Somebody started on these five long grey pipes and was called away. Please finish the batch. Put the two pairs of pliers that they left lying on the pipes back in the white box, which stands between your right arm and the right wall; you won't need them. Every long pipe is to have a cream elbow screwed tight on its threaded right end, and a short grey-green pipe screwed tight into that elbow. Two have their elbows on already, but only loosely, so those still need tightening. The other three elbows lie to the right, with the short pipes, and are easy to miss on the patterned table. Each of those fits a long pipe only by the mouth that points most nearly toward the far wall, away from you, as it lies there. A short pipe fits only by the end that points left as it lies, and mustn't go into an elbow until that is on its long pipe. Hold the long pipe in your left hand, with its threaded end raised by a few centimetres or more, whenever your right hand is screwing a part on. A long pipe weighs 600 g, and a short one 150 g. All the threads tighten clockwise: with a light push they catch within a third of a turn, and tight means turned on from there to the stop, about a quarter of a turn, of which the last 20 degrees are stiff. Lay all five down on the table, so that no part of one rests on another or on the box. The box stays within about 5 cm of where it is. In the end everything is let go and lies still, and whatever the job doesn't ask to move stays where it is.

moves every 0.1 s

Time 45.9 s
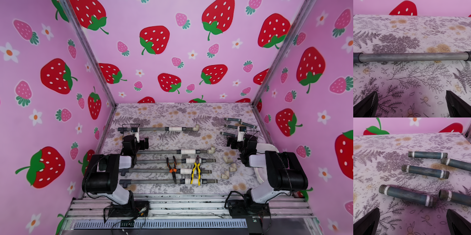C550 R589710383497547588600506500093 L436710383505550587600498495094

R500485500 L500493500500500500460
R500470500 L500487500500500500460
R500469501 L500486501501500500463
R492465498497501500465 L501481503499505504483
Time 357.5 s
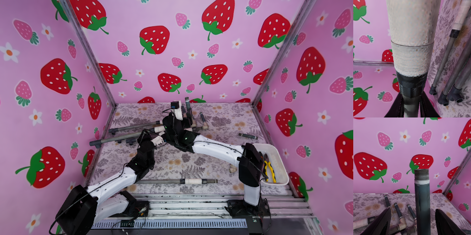C550 R507644383532506595592474470062 L452671368476516596516598487021

R511510468490498503500 L502519493484503501490
R521507465490499505500 L502525492480503503490
R530507467490499506500 L502531490478504504490
R535512469489499506500 L501534488477503505490
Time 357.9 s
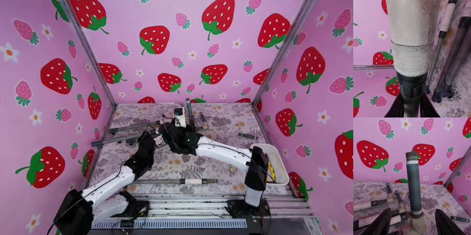C550 R511647373529516594594476475062 L454674367480529594517595475021

R535517468487498505500 L500536487475503505490
R534522467486498504500 L499535486475503505490
R531525468486497503500 L498532486476503505490
R532526468486497503500 L497534486476503505490
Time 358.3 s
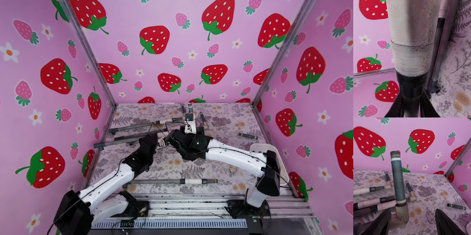C550 R521652363526528593595478480062 L456679364486545588515589457021

R534525469486497504500 L496537486475502506490
R533522470487498505500 L495538485475502507490
R533522472486498505500 L495538484474502507490
R533524474486498505500 L494537483474502507490
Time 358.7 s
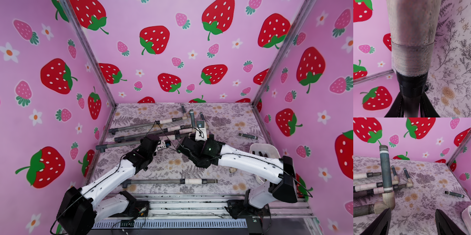C550 R531658355522540589597482484062 L457686362489560579513580441021

R532526476486497504500 L493534483475502507490
R533528478486497504500 L493534482474502507490
R534528481486497504500 L493535480474503507490
R533529484487497503500 L492536479474503508490
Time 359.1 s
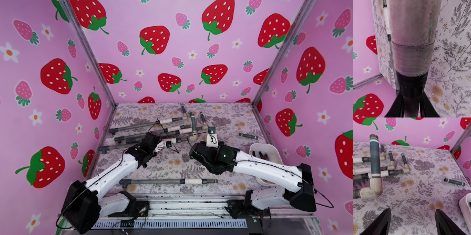C550 R541666347517551584598485489062 L458692361491572568511569428021

R533529487487497504500 L491537478473504508490
R531530489487496504500 L491538477472504508490
R529529491487495504500 L490537477472504508490
R528529492487494503500 L490537477471505509490
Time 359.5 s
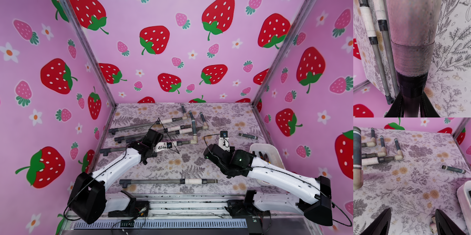C550 R554675344514561578599490490062 L459698360493583556509556418021

R527530493487493503500 L489537476470507509490
R525530493487492503500 L488537476470507509490
R524530493487491504500 L487531474475506509490
R523529493487490504500 L487525472479505508490
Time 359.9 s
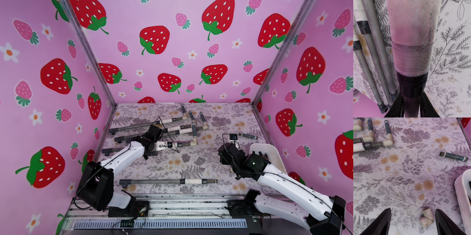C550 R564683342511570571599493491062 L459703361493589545507545411021

R520528493488490504500 L488519471483505508490
R510520494490489503500 L487517473484504508490
R505517495492489503500 L486517474485504508490
R504514497493490503500 L486517474485503508490
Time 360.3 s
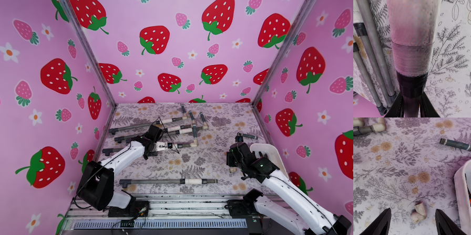C550 R572690340507577564600497493062 L459704360494590543505543410021

R506515497494491502500 L486516474485503508490
R505511497495492502500 L488515476487502507490
R502509498496492502500 L490511479489501506490
R501507499497492502500 L492507483492500504490
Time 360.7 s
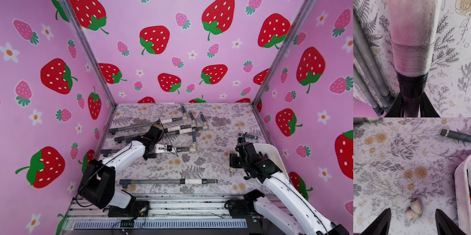C550 R577695339504581559600499496062 L457707357491593535501536407021

R501507499497493502500 L494505487494500503490
R501506499498494502500 L495504491496500502490
R501505499498494502500 L497503494497500502490
R501505499498494501500 L498502496
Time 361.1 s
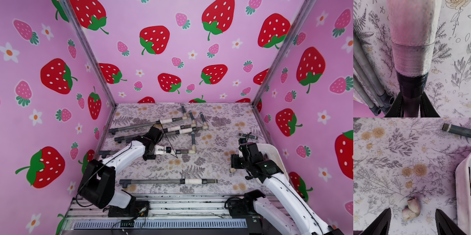C550 R578697339502582557600500498062 L456708355489594532500532405021

R499503500499495501500 L499501498
R497502500500495501500
R497500501500496501500
R497500501500496501500
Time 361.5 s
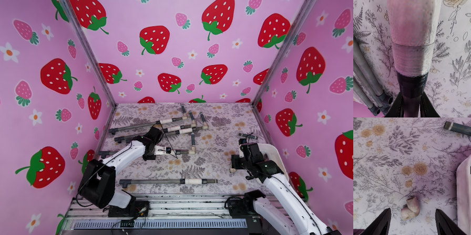C550 R579698338500583556600500499062 L456708354488594531500531405021

R498499501500497501500
R497499501500497501500
R498499501
R498499501
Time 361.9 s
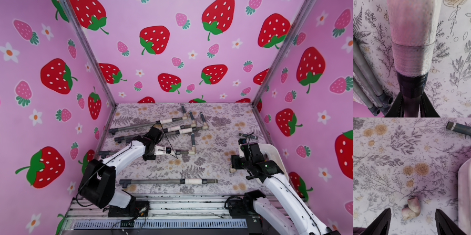C550 R578698338498583556600501502062 L456708354488594531500531405021

R499498501
hold
hold
R501498501
R501498501
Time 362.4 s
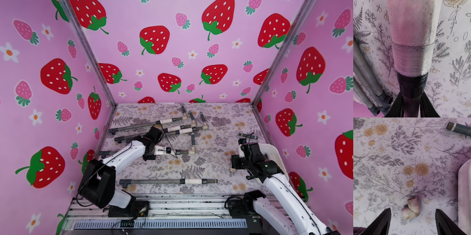C550 R578698338498583556600501502062 L456708354488594531500531405021

hold
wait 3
R500507489 L500508499
R500516476 L500517499
R500526464 L500524499
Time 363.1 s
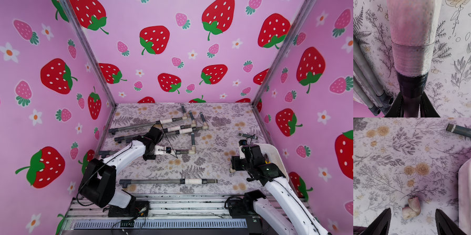C550 R578698336496581559600502504062 L456709355488594531500532405021

R501527468497501499500 L499523498
R505537480495503498500 L499524495500499501490
R507546491494504497500 L499523496
R506552495496504498500 L499524497
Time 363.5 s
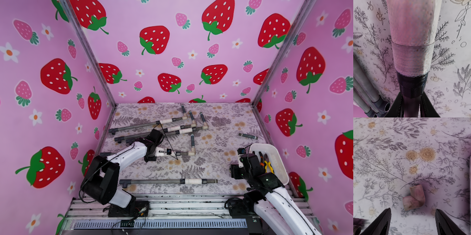C550 R577709329496582556600502505062 L456714355487594531500532405021

R504534500499503499500 L499524496
R502514504502503500500 L499522495
R502502506503503500500 L500519496
R502503503501503500500 L500519496
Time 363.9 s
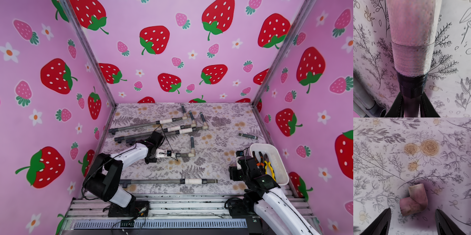C550 R577713330496582557600502505062 L456718355487594531501532405021

R503505500500503499500 L500517496
R504506499499503499500 L499516495
R504506498499503499500 L498513494
R503506497 L498511494
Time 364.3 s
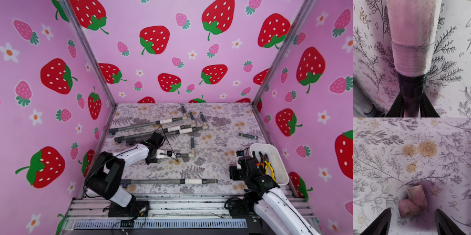C550 R578714330497582558600501503062 L456721355487594532501532405021

R502504497 L498510493500500501515
R501502498 L497509493500500501515
L497509492499500501514
L495512486496501501500
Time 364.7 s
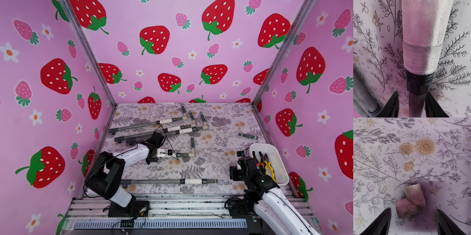C550 R578714330498582557600501501062 L457720357488592536502537407035

L495512485495501501500
L495512485494501502500
L496510486494501502500
L497507489495501502500
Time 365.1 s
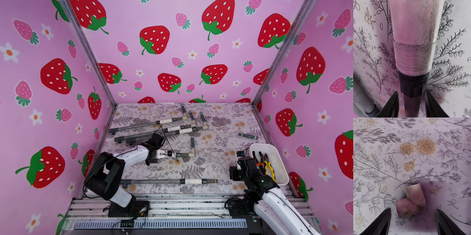C550 R578714330498582557600501501062 L457721356488592536502537407036

L497507490495501501500
L498492486495501501500
L500477483496501501500
L501472484497500501500
L512470482495500497500
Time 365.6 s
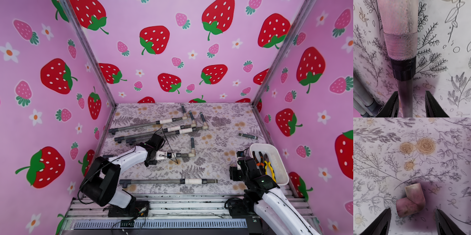C550 R578715330498582557600501501062 L456717351487593533500533406036

L521473479491501495500
L524478478490501494500
L529482474489500492500
L531486470488499492500
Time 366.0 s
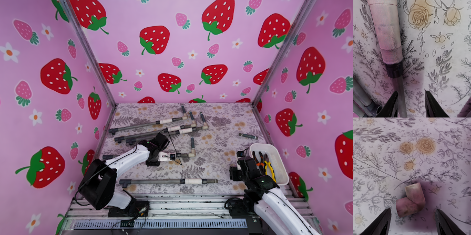C550 R578715330498582557600501501062 L463712344491597524498524403036

L532488471488499492500
L535490471487499493500
L535493470486498493500
L535497470485498495500
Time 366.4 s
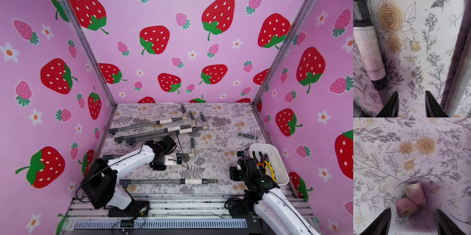C550 R578715330498582557600501501062 L474710335497599514496513401036

L535499469484497496500
L534500470485497497500
L533500472486496497500
L525499479489496497500
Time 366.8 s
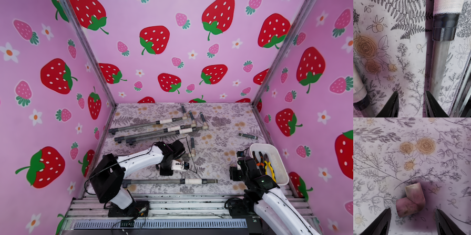C550 R578715330498582557600501501062 L482711327498600502496502400036

L521501483490496498500
L518502486491496498500
L518503487492497499500
L517503489493498499500
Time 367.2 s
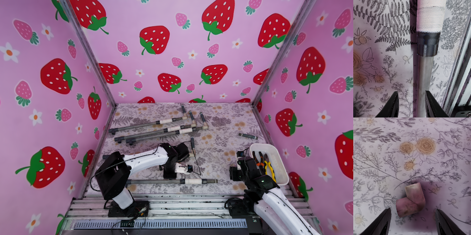C550 R578715330498582557600501501062 L487714321498600493498493400036

L516501492494498498500
L514500493494498498500
L514500494495499498500
L514500494495499498500
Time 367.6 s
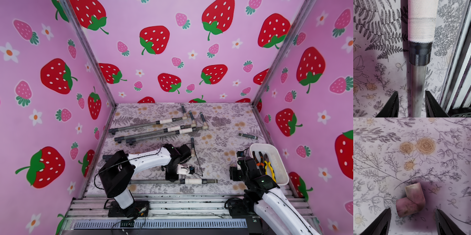C550 R578715330498582557600501501062 L489715318498599489499489401036

L514500494495499499500
L512499496496499498500
L510498498497499498500
L508497500498499498500
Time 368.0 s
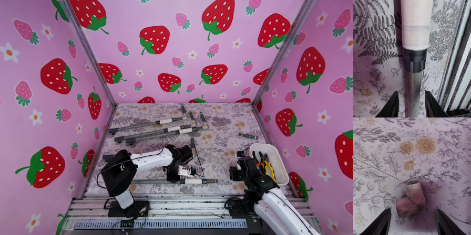C550 R578715330498582557600501501062 L490716317498599486500486401036

L508497500
L508497500
L506497500
L504498500
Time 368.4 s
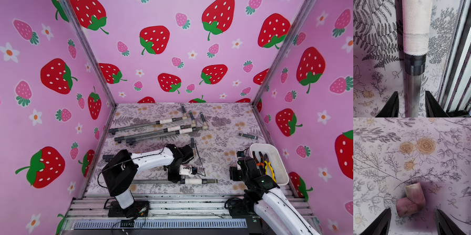C550 R578715330498582557600501501062 L492715317499599486500486401036

hold
hold
hold
hold
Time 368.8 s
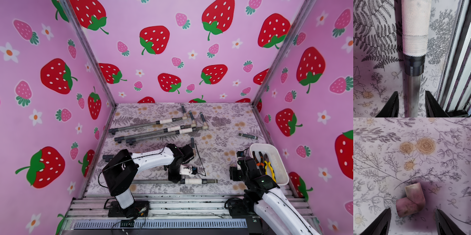C550 R578715330498582557600501501062 L493715317499599485500485401036

hold
hold
R499506504499492500500 L499512498
R498511508499484499500 L499524495
R497514512500477499500 L499527495
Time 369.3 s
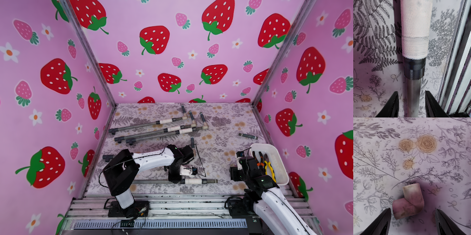C550 R580717330497584555600500506062 L492718316499599485500485401036

R493512514501471500500 L498525496
R489507514503475501500 L501517500
R488503513505481501500 L501514500
R488501511506487501500 L499511499
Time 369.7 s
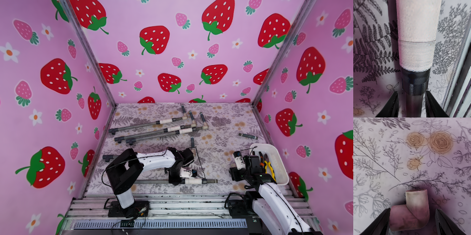C550 R579722332488585552597500523062 L493722316499599485500485401036

R491501510505493501500 L498509498
R494501507503496501500 L498507498500500500464
R495500505502497501500 L498507499500500501464
R497498504502498501500 L497507499500500501479
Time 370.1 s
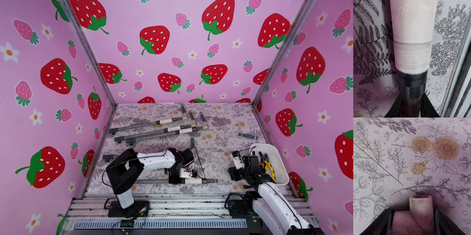C550 R578722334486583553597499526062 L493723316500599484500484401022

R497498503502498501500 L496507500500500501479
R497499503 L496507500500500501479
R497499502501498501460 L496492500
R498499502501498501460 L496477499
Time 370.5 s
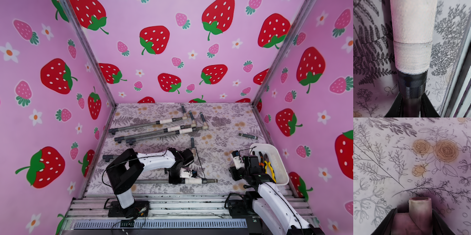C550 R578722334485583554596499527045 L493723316500599484500484401022

R498499501500499501460 L496463500
R499487501500499501460 L494445511
R500475501500500500460 L491430521
R501469501500498500490 L487432532506503497490
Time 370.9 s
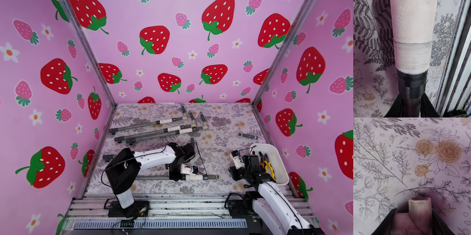C550 R577720334484583553596500529045 L494713320500599484501484401022

R500468501500496499490 L480443535510506496490
R500475498498494499490 L475454533512509497490
R498478496497494499490 L475459534514511497490
R496479496496493499490 L479458540516512495490
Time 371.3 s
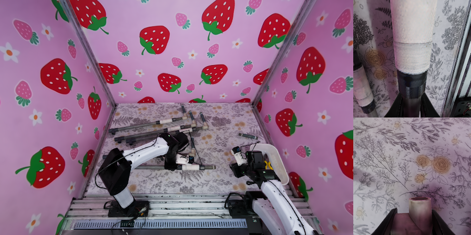C550 R577712335482582554594499533045 L489705329502600491497491400022

R494478497497493498490 L483457543518512493490
R490477498497493498490 L486456546520512491490
R487477498497493498490 L487456547522512491490
R487478499498494498490 L489456548522512490490
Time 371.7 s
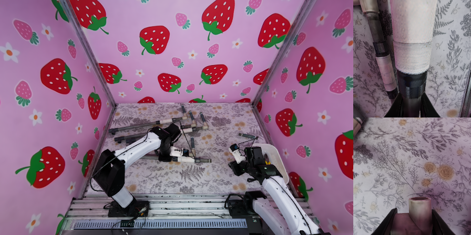C550 R573705335477583550590499543045 L483700341508600501488502401022

R487478500498496498490 L491455551524512490490
R486478500498496497490 L492455554525513489490
R487478501498498497490 L495455553526512489490
R486477502498498497490 L496454555527512488490
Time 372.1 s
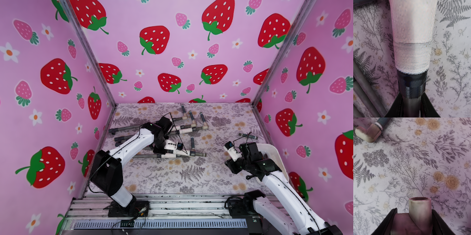C550 R566699336474584547585498552045 L478697353514598512481514403022

R485476503498499497490 L498452557528513488490
R486477503498500498490 L500451555528513487490
R484476504499500498490 L501450559530513487490
R482476505499499497490 L502451562531513486490
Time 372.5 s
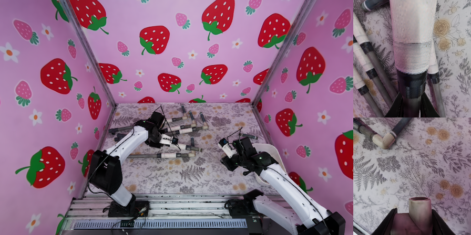C550 R559694337472586543582498558045 L475695362521596520476525406022

R483477505 L503452559530512487490
R481475508500499497490 L503453562531513487490
R479475509500499497490 L503454565532514487490
R482478509 L505455561531513487490
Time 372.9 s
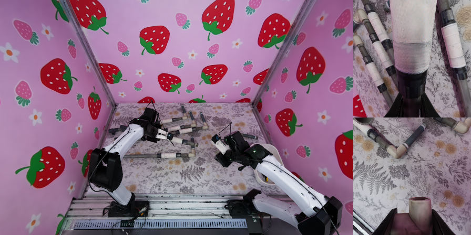C550 R549687339470587540576497565045 L471694375532590531471540413022

R479478512501499498490 L505451563533513487490
R490484508 L508449551530511489490
R484482511500500497490 L507447555532512488490
R485483510500501498490 L507446552531511489490
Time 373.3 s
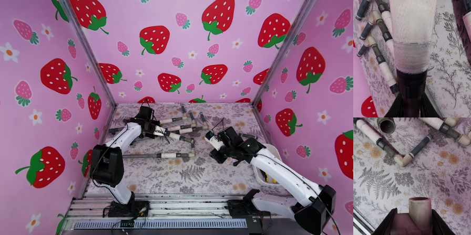C550 R542683342469587538573496568045 L470694384540584537469551420022

R477480515501499498490 L504445559534512488490
R486485511 L505444551531509490490
R495489507501502498490 L508441543529508492490
R491487509501501498490 L508436547532509491490
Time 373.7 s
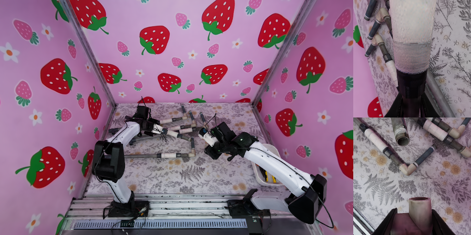C550 R536680344468587537570496571045 L469696390545579541468557424022

R493488509 L508436543530509491490
R494489508 L507438541529508492490
R494490508501501498490 L505437542530507492490
R496490506 L506437538528507493490
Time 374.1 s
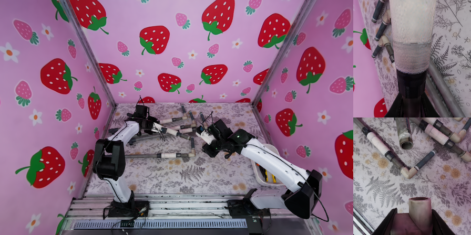C550 R533678346468588536569496572045 L469695394549575543468562428022

R497491506 L507438536528507493490
R490489510501503498490 L504436544531508492490
R492489510501503498490 L505436541530508492490
R494490509501503499490 L505436539529507493490
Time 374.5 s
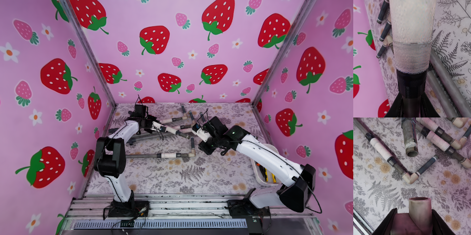C550 R529677349468588536568495573045 L468696398552572545469566431022

R502494504501504499490 L505436533527506495490
R505494502501504499490 L507434529527506495490
R505494502501504499490 L507434529526506495490
R493490509501504499490 L505434539530508493490
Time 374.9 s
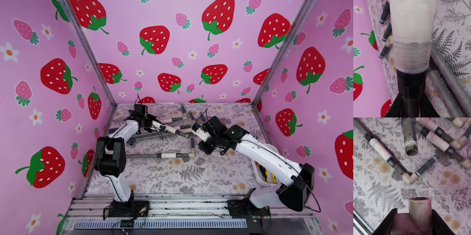C550 R529676349469588536568495573045 L469693399554570547469568434022

R492490509501504499490 L504437537529507493490
R483489513 L501447540529507493490
R489496508 L500463530522505495490
R487497511 L502472523517504497490
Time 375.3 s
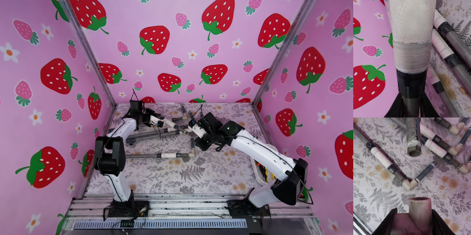C550 R524673352469587537569494572045 L468686406560559554470579446022

R487498512 L503474517514503498490
R486497513 L503470515514503498490
R487498511 L503468515515502498490
R490499508 L503469516515502498490
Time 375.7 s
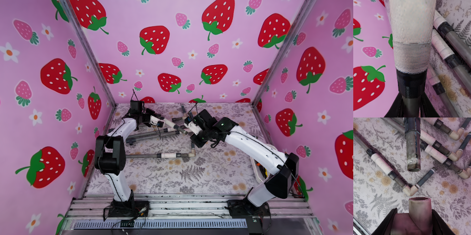C550 R519673356469588537570494571045 L469686407561558554470580447022

R493499507 L502471515514501499490
R494499506 L501474513512501499490
R494499506 L500481509509500499490
R493500506 L500488505505500500490
